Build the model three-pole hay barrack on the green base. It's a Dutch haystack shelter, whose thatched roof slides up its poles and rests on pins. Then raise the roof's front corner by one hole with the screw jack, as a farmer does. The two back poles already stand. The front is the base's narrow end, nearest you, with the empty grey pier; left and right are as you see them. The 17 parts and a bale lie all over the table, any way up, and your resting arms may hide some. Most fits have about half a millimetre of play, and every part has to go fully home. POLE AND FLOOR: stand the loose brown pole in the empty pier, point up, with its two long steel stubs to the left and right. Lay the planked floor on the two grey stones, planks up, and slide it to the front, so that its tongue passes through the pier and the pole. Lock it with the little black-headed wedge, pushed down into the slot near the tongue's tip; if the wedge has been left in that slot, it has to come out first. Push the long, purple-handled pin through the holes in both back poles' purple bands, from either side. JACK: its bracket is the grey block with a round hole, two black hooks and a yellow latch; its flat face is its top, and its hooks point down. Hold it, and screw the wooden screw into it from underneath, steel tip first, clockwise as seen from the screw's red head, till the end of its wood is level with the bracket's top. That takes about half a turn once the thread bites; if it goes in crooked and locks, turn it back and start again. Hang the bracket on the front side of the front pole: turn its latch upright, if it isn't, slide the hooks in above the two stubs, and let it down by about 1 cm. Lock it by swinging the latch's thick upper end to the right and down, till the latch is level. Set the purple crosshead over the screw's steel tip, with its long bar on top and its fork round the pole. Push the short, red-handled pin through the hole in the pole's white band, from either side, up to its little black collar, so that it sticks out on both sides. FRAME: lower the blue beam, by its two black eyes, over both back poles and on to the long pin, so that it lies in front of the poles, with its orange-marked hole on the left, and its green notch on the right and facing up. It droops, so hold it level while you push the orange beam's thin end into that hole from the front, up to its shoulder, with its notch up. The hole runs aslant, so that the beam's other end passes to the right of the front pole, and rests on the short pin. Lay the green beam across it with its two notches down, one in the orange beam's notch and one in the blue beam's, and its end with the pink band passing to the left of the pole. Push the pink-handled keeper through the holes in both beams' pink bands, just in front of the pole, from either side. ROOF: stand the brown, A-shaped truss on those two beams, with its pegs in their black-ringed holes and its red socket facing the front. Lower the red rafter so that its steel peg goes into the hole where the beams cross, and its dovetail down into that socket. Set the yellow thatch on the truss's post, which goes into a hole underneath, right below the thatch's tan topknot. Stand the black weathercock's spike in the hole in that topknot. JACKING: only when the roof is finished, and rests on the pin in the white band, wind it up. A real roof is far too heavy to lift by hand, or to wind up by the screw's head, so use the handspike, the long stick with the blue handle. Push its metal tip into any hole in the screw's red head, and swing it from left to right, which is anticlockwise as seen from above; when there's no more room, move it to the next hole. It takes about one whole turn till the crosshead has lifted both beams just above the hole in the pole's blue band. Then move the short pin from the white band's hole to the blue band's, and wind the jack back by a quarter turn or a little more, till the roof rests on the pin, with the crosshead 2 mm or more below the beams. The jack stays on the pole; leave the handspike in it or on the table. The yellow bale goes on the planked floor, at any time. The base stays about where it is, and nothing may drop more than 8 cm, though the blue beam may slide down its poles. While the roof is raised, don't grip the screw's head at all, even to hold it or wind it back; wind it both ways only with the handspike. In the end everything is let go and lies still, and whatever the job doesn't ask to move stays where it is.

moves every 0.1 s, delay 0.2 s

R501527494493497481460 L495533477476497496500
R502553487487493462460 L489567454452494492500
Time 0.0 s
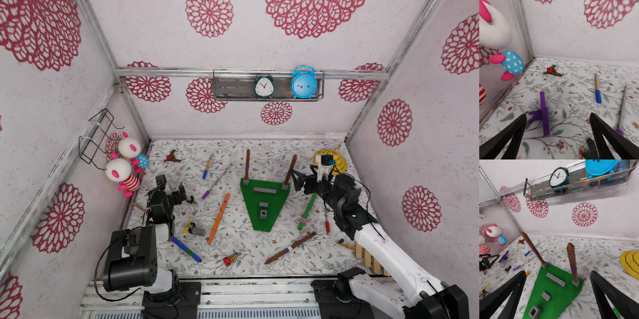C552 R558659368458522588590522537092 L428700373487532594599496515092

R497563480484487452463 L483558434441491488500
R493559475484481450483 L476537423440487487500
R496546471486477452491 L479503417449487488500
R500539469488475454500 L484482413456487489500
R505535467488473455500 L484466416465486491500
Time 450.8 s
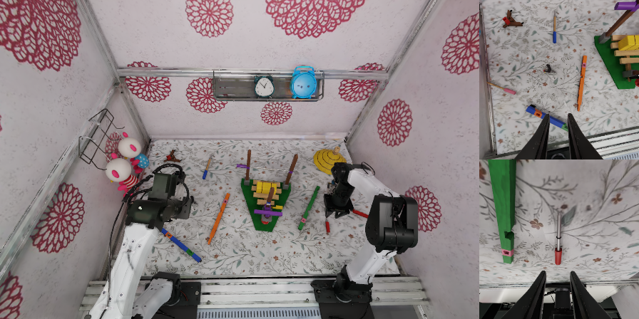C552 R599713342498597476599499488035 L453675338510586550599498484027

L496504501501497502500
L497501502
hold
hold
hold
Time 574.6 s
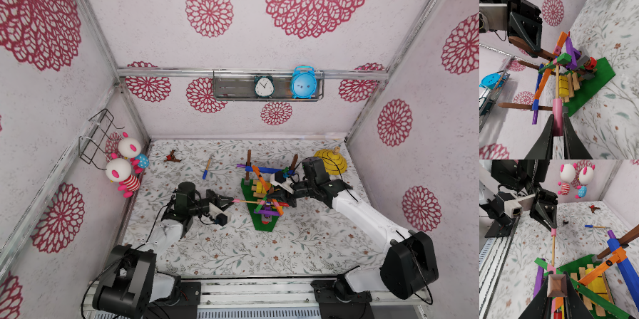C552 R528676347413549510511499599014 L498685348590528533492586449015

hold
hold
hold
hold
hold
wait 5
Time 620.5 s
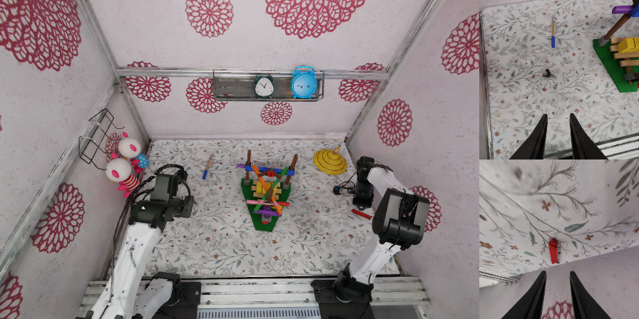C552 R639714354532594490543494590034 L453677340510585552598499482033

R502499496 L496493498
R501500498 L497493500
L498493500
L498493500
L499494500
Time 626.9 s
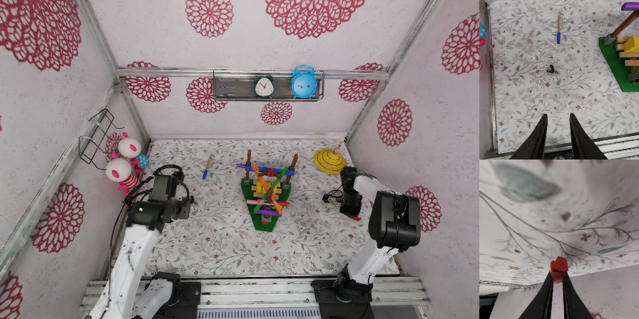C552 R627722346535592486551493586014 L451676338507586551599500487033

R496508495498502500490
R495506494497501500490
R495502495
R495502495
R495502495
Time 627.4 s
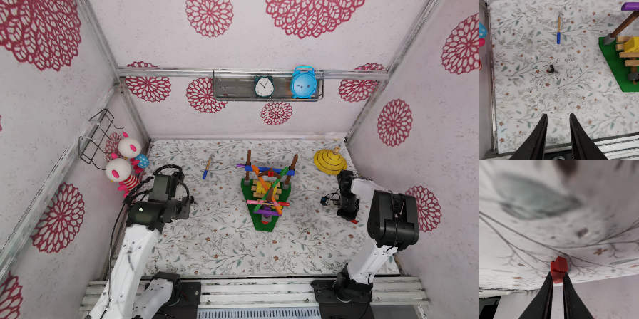C552 R627726345535592485553493585014 L451676338507586551599500487033

R495502495
R495502495
R496502495
R496502495
R495502495
R495502495
R495502495
R496502495
R496502495
R495502495
R496501497
R498501498499500500490
R498501498499500500515
R497501498499500500515
R497501498499500500513
R495501494497500502500
R495502493496500502500
R495502493496500502500
R490493489494501502500
R486485484492503502500
R484477488493502502500
R484470496496501501500
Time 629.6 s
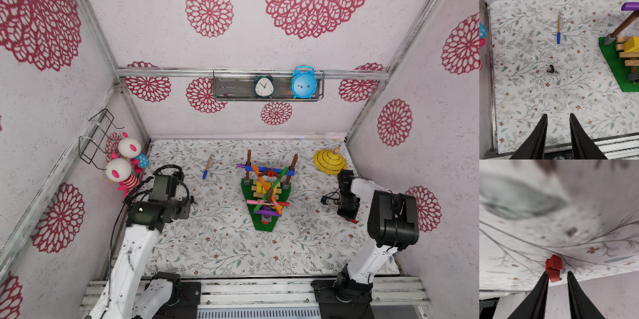C552 R627726345537592486553491584027 L451676338507586551599500487033

R486468503
R487470503
R490473502500500500500
R491476503501499500500
R492480501
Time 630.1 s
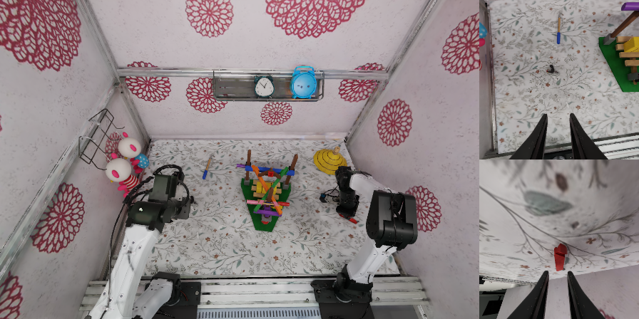C552 R624720346536592483554495584027 L451676338507586551599500487033

R492481501
R493482500
R493483500
R494483500
R494483500
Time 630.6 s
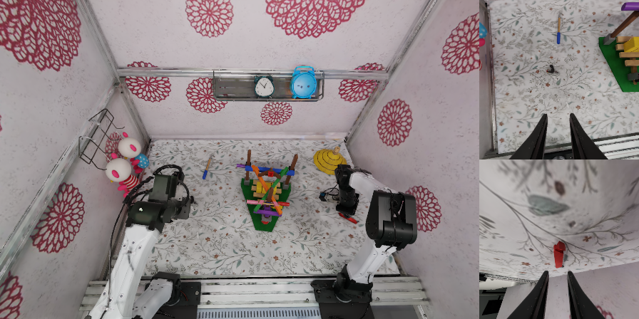C552 R624719347536592483554495584027 L451676338507586551599500487033

R494485500
R496490498
R498497497
R500500498
hold
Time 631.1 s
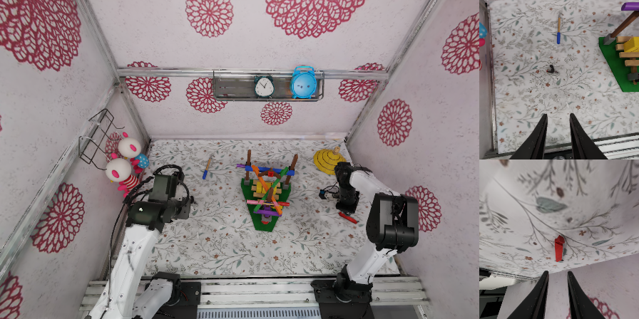C552 R622715347536592484553493584027 L451676338507586551599500487033

hold
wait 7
R498496509507496514507
R496490518514492527507
R504489513517494529500
R510488506518496525500
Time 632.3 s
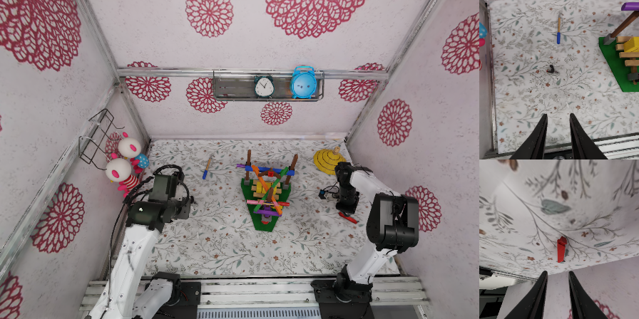C552 R621715347530594485553496585032 L451676338507586551599500487033

R506496498513495519500
R500506492508495515500
R497510490504496511500
R497508489502498508500
R497503493502498505500
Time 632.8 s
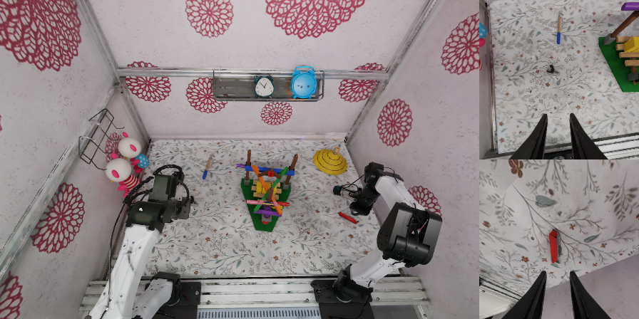C552 R627712347505600501555497583034 L451676338507586551599500487033

R498501496502498503500
R497501498502498502500
R497501498502498502500
R497501497
R498501497
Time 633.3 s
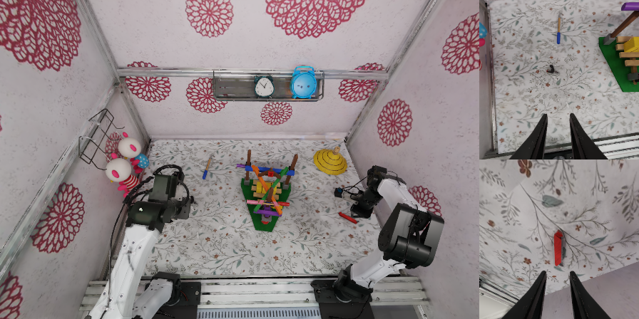C552 R626713346501600502554498584034 L451676338507586551599500487033

R499501498
hold
hold
hold
hold
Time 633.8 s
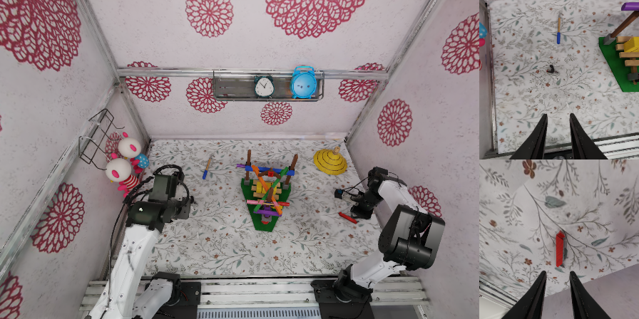C552 R626714345499600503553498585034 L451676338507586551599500487033

hold
R503513505502501499500
R505526511505501498500
R504533508503501499500
R502533504501501500500
R501527504
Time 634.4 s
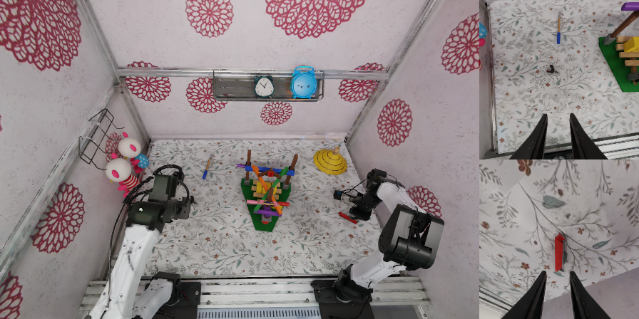C552 R626718345500600505553496585034 L451676338507586551599500487033

R501520503
R500515502498501501500
R499515498497501501500
R498513496496501502500
R498511496497501501500
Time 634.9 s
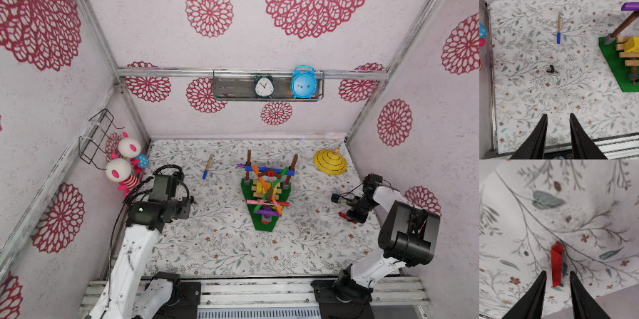C552 R626724346500600506553494584034 L451676338507586551599500487033

R499509498497501501500
R499508498
R499508498
R499507498
R499506499
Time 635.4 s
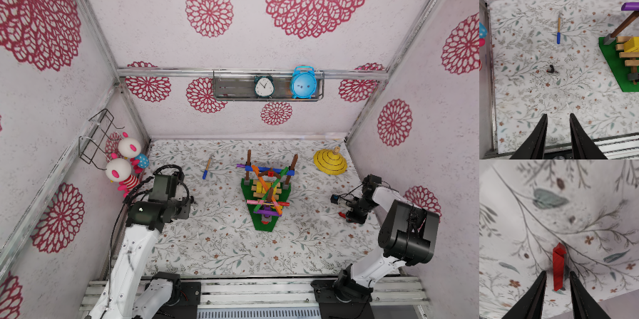C552 R626726345500600506553496585034 L451676338507586551599500487033

R500503500
R500503500
R500503500
R500503500
R500503500
R500503500
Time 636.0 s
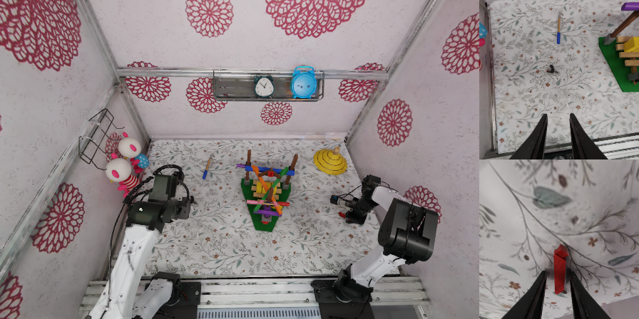C552 R626727345499600504554497584034 L451676338507586551599500487033

R500503500
R500503500
R500502500
R500503500
R500503500500500500465
R500502500500500500465
R502502503501500499487
R502502502501499499487
R502502502501500499487
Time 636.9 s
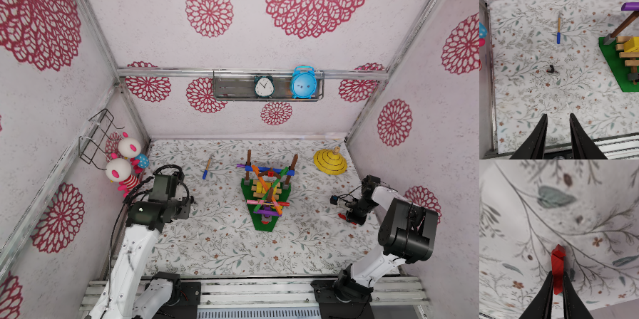C552 R625727344498600502554499584013 L451676338507586551599500487033

R502502502
R502502503
R502502503
R502502503
R502502502
R502502503
R502502502
R502502502
R502502502
R502502503
R502502503
R502502502
R502502503
R500486509504504501490 L519490523509515503500
R498469515507508502490 L538480545518530506500
R488453538519509502490 L558477557523540508500
R477441555528509502490 L570475559525543508500
R460434561535507505490 L578476551526543508500
R451431565539505508490 L581476545526542507500
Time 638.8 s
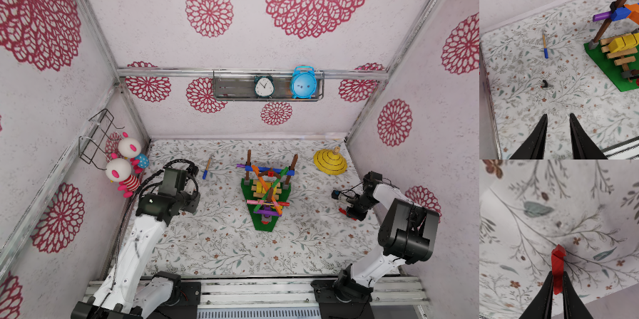C552 R625722350498599510560493580013 L462674349516581557592508462033

R446428560539504512490 L583478535526539506500
R443426554538503515490 L584480529525538505500
R439423544536501518490 L578486519521533504500
R436421536535499520490 L571490512518529503500
R435418526533496522490 L552491507514520501500
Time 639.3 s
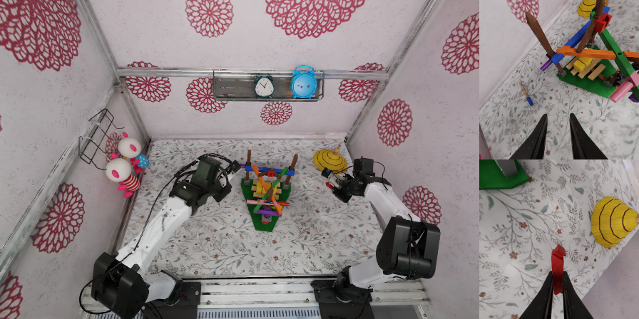C552 R605702371489587549564468570013 L494672362541570559559529425033

R434415519532494523490 L537490505511515500500
R435411509531492524490 L524490505508509499500
R434409501530491525490 L518491504506507499500
R436408491528488526490 L513493503504504499500
R438407484527487527490 L510495501503503499500
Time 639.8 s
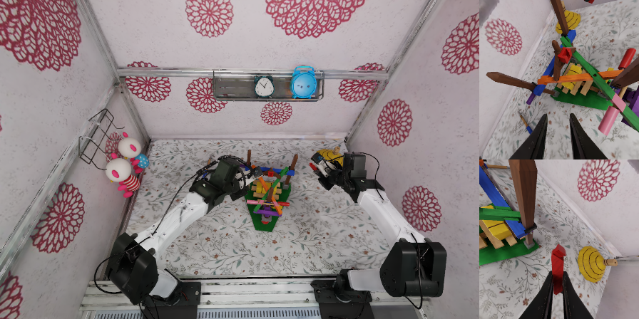C552 R579679380467561572569463563013 L511673364551565556540540418033

R441407474524485528490 L507494502502502498500
R442407465523483528490 L506494503502502498500
R443402452520478533490 L505494503502502498500
R444398441518474537490 L505494503502502498500
R449420447506471539490 L505495502
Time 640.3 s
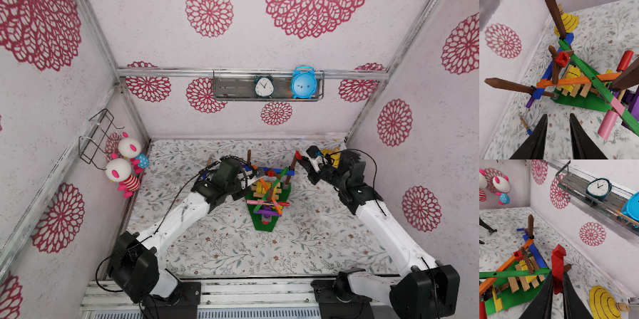C552 R555653373439528574568470567013 L512673364552564556538541417033

R452445456495468539490 L504496501
R462484476480469534490 L502498501
R469512490470470529490
R478526494464471524490
R484529491463472521490
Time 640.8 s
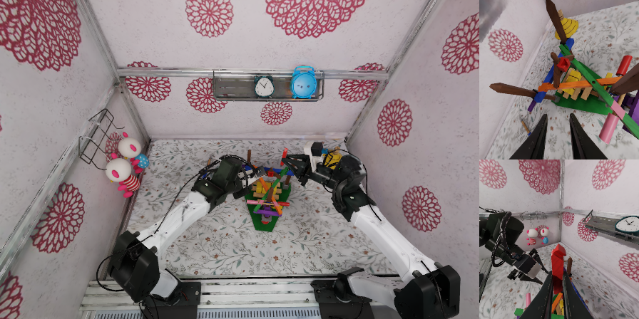C552 R536639361413500549549505587013 L514671365554562556538542417033

R491528488467475517490
R497530489470478513490
R501530491478484509490
R503529494485489507490
R503520495495494505490
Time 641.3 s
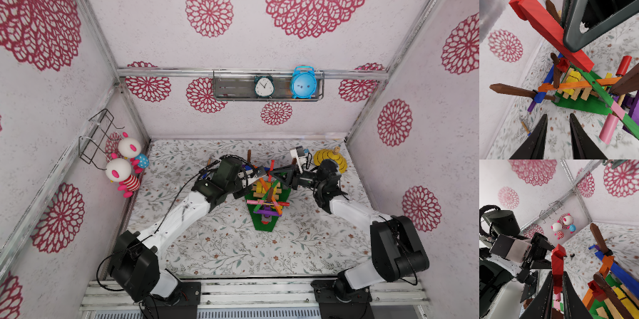C552 R530662362402501522518561577013 L514671365554562556538542417033

R503512496502497504490
R502502497506499503490
R502499498506500502490
R502496499505500501490
R502496499504501501490
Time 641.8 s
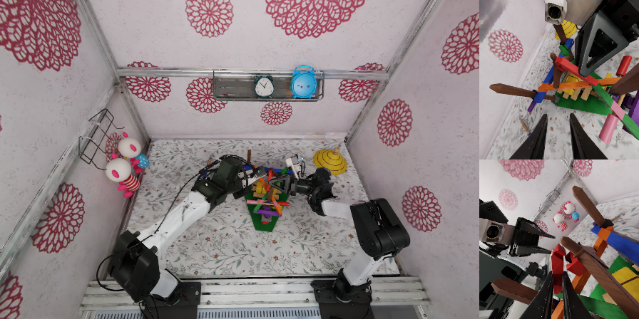C552 R530675361401501514510574567013 L514671365554562556538542417033

R502496500503501500490
R503496500
R502496500
R502496500
R502496500
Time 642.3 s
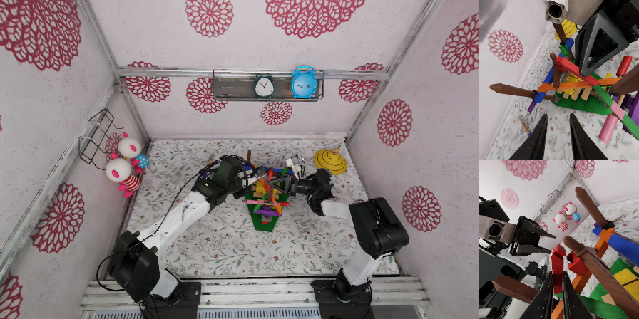C552 R530675361401500514509572568013 L514671365554562556538542417033

R502496500
R502497500
R502497500
R501497500
R501497500
R500496500
R499495499
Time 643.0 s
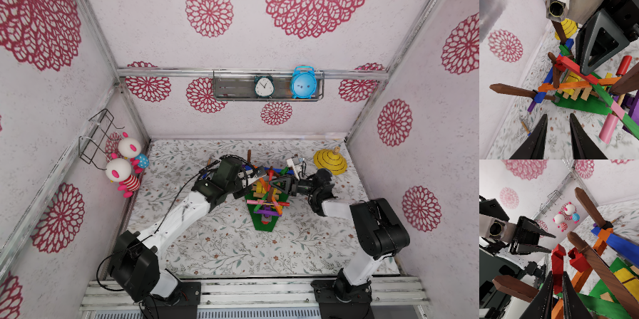C552 R531675361401500515510572569013 L514671365554562556538542417033

R498494499
R499494499
R499495499
R499496499
R498497500
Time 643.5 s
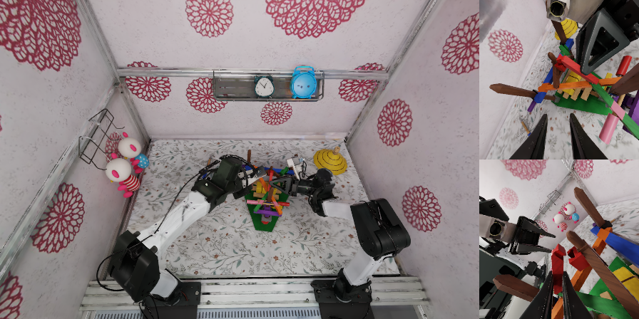C552 R531675361401500515511572569013 L514671365554562556538542417033

R499498500
R499498500
hold
hold
hold
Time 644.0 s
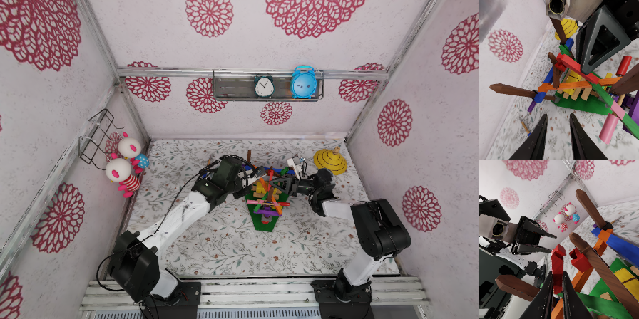C552 R531674361401500515510571570013 L514671365554562556538542417033

hold
R500501500497499500490
R500502499494498500490
R499503499494497500490
R499503500494497500490
R499503502495498500490
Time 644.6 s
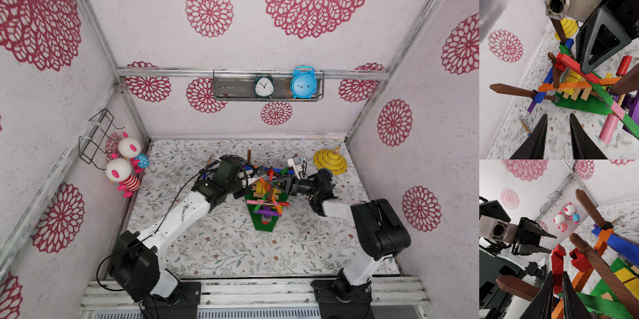C552 R531674361401500515510572568013 L514671365554562556538542417033

R499503503497499500490
R499505503
R499506503
R500506503
R500506503
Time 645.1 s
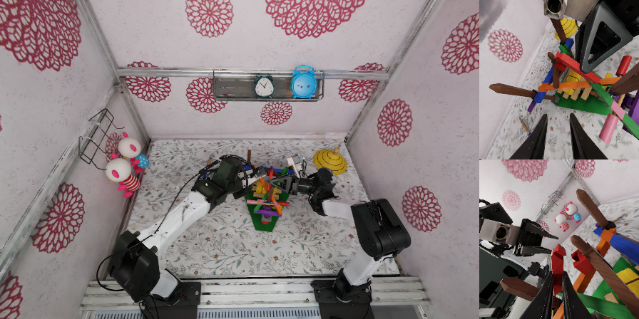C552 R531673361401499513509574567013 L514671365554562556538542417033

R499506503
R499506502
R500504501
R500502500
hold
hold
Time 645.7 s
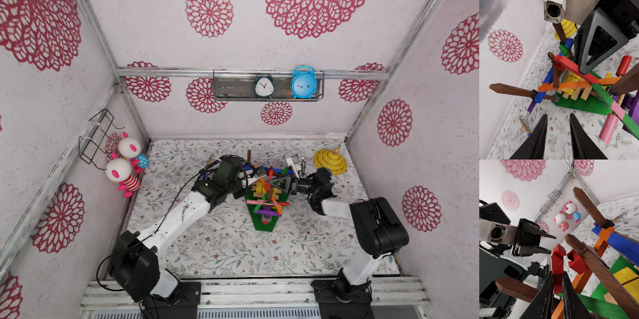C552 R531674361401500513508575566013 L514671365554562556538542417033

R501501500
R502502501499501500490
R502504501
R501505500498501499490
R501506501
R501506501498500499490
R501507501
R500508501497500499490
R500508500
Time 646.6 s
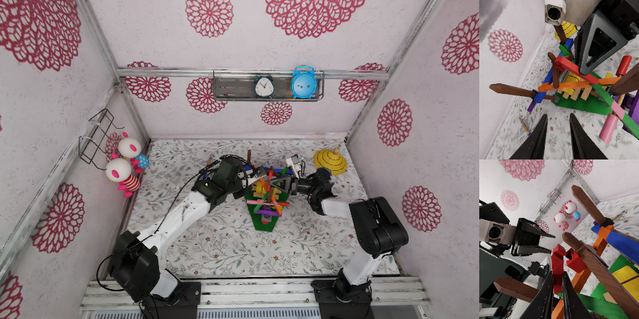C552 R531675361401500513508576565013 L514671365554562556538542417033

R501507500
R501507500
R501507500
R501507500
R501507500
R501507500
R500506500
R500504500
R500503500
R500503500
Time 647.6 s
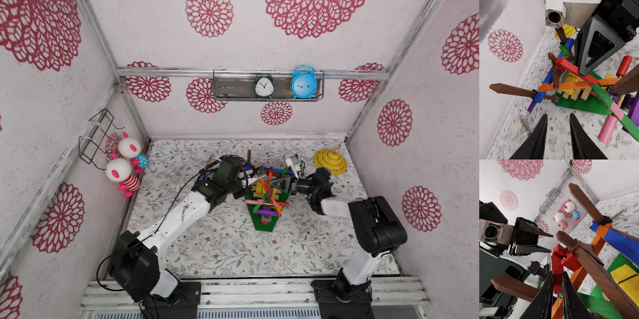C552 R531676362401501512509576564013 L514671365554562556538542417033

R500503500
R500503500
R500503500
R500503500
R500503500
R500503500
R500503500
R500502499
R500502499
R501500501500502500490
R501498502502504500490
R502497499502504500490
R502496497502504500490
R502496498502503500490
R501496498502502501490
R500490500506501502490
R500492499506501502490
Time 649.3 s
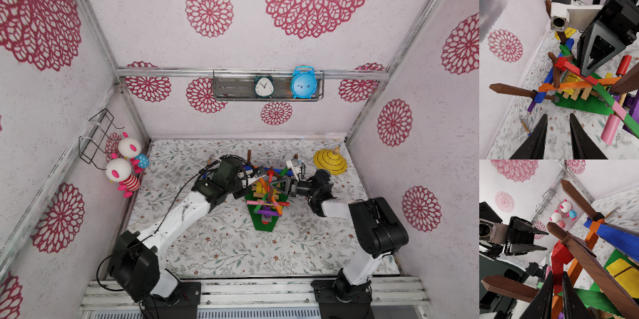C552 R532679361401503516512578562013 L514671365554562556538542417033

R500495499505500501490
R500498499504500501490
R500498500503500501490
R500498500503500501490
R500497499
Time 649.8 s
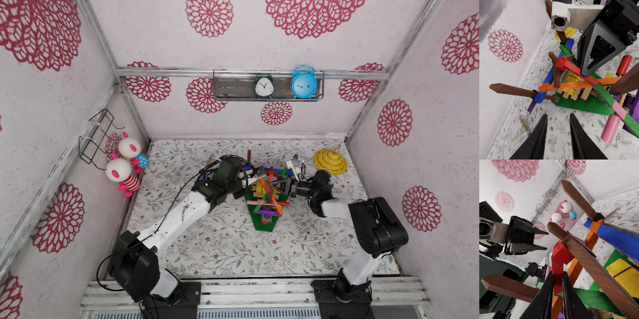C552 R532679361401502516512577563013 L514671365554562556538542417033

R500497499
R500497499
R500497499
R500497500
R500497500
R500498500
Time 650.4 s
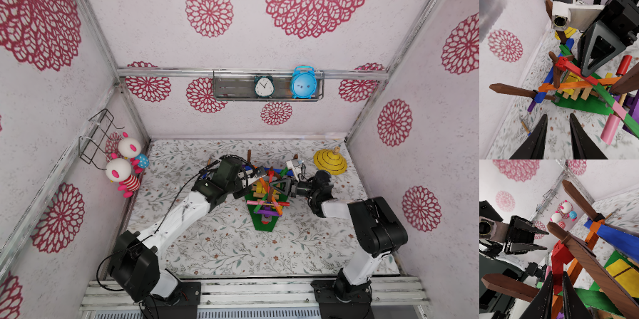C552 R532679361401502516512577563013 L514671365554562556538542417033

R500497500
R500498500
R500498500
R500498500
R499497500
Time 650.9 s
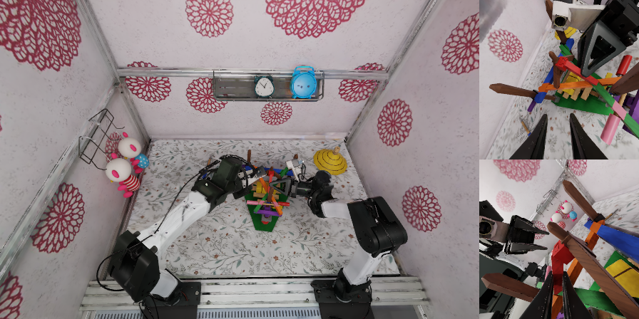C552 R532679361401501516512576564013 L514671365554562556538542417033

R498496500502499501490
R498496500502500501514
R498496500502500501508
R498496500501500501506
hold
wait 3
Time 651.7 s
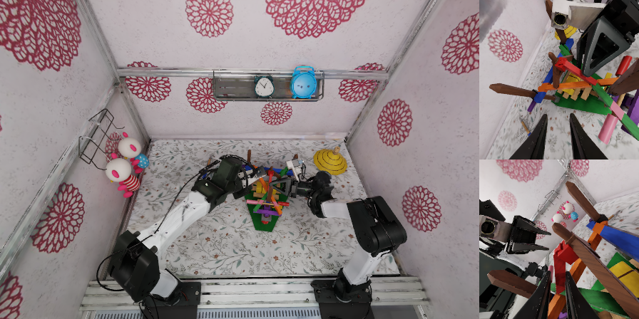C552 R531678361401500516510576565021 L514671365554562556538542417033

R507499496501498500500
R514499491502495499500
R523500491501496499500
R528499492
R526495493502499500500
R522492493503499500500
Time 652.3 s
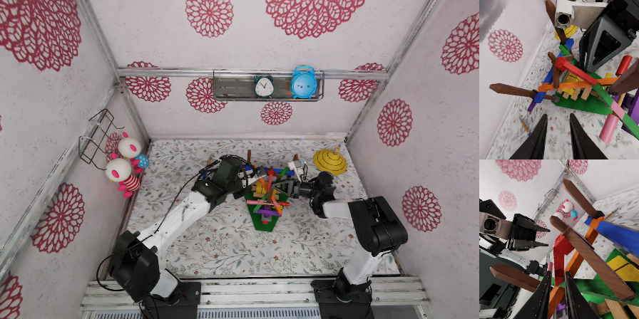C552 R535680360401501515510577563021 L514671365554562556538542417033

R516489494505499500500
R513485496506499501500
R509485496507499501500
R506486496507499501500
R504485496507499500500
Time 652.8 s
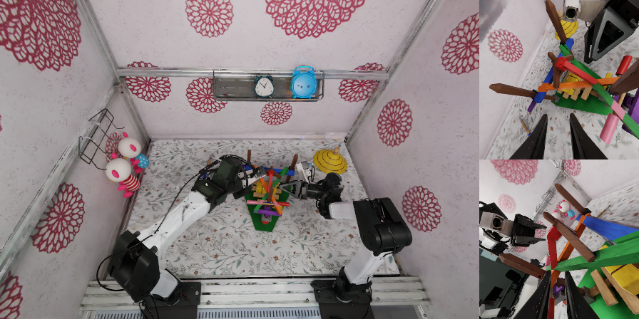C552 R542682360401502517512579560021 L514671365554562556538542417033

R503485496507498500500
R503486496507498500500
R503486496507498500500
R503487497507499500500
R502491498505499500500
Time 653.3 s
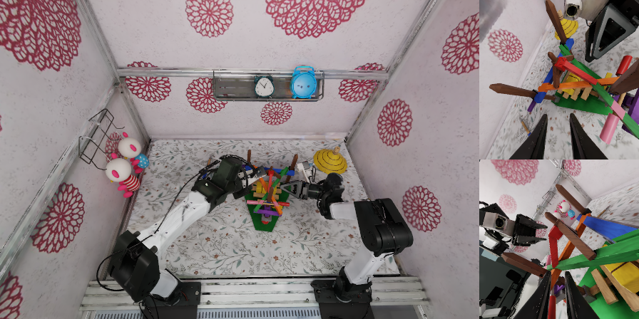C552 R543681360401502516511579560021 L514671365554562556538542417033

R501496500503500500500
hold
hold
hold
R507486517508510499525 L473509494489487500500
